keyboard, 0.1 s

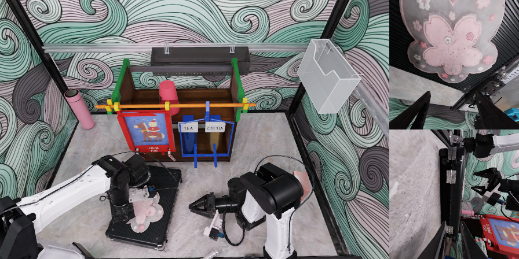R -13 817 322, -98 21 0, -21 -98 0, 27. L -255 764 296, -16 99 -5, 35 0 -93, 80. Camera 880, -1 76 65, 100 1 0

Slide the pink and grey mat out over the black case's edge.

R> x1 L> x1
